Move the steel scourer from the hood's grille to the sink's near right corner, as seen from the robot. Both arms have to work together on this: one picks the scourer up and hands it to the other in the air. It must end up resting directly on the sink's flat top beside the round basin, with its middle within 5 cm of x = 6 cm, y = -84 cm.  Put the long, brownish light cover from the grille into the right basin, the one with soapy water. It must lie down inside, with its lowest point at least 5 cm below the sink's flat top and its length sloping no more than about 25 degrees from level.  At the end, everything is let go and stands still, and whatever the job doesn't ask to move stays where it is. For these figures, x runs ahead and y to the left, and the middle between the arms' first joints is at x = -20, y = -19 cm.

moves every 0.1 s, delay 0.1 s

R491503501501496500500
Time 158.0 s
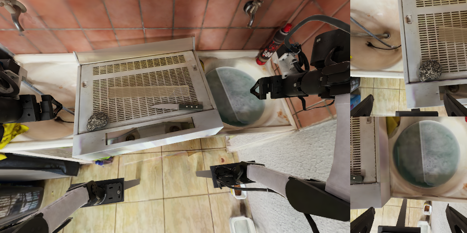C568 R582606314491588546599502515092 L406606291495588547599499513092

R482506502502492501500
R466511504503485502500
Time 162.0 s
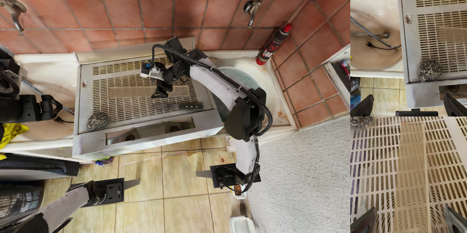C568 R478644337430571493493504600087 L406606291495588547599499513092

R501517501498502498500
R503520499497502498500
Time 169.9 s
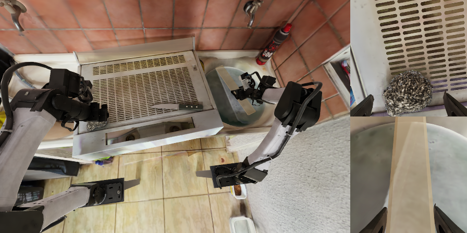C568 R604699369467570563589501545058 L425644300499597526600500505092

R496542489497500501500 L500518495498502499500
R496532490 L500514495498502499500
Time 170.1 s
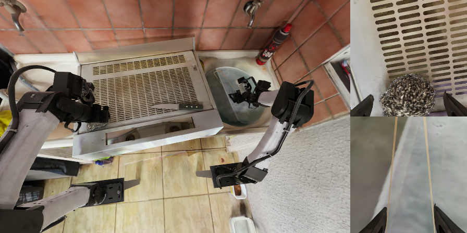C568 R604706369467571562589502545058 L425647300499597525600500504092

R497528492 L500512495498502499500
R497524493 L500510495
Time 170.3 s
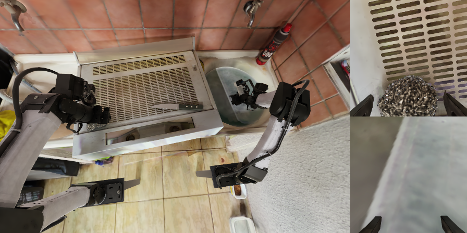C568 R604710368467571562589503545058 L425649300499597525600500504092

R498522494 L500509496
R499513496 L500507496
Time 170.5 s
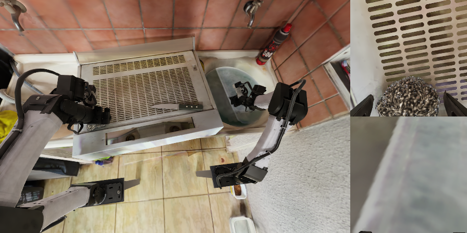C568 R603714367466572561589504545058 L425650300499597525600500504092

R499506498 L500505496
L500505496
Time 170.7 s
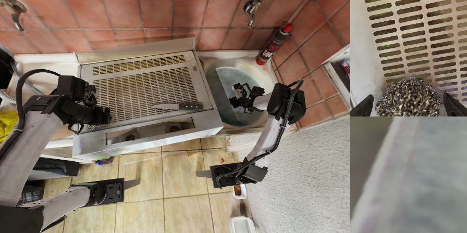C568 R603716366466572560589504545058 L425650300499597525600500504092

L500504496
R500499500501500499526 L500504496499502499495
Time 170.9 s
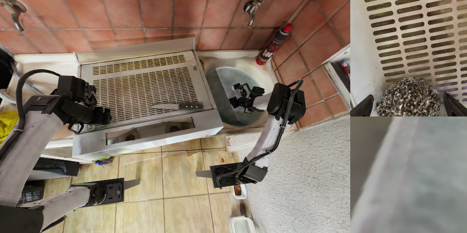C568 R603716366466572560589504545058 L425650299499597524600500504092

R500499500501500499526 L500503497499501498495
R499500499500500500514 L500501499500501498493
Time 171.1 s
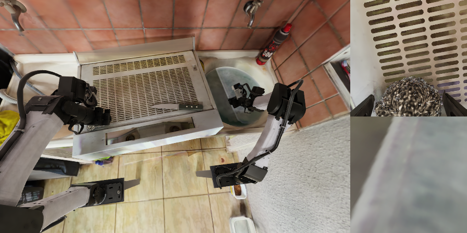C568 R603715367466571561589503545083 L425651299500597524600499503087

R499501498 L499501499500500499493
R499501498 L500500499500500500493
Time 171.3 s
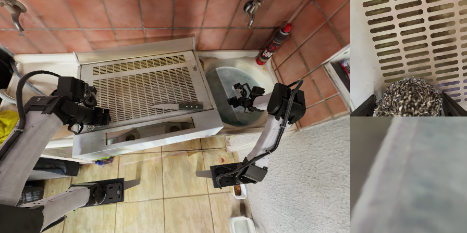C568 R603715367466571561589503545083 L425651299501597524600498502082

R499501498 L499500499500500500493
R499501498 L499500499500500501493
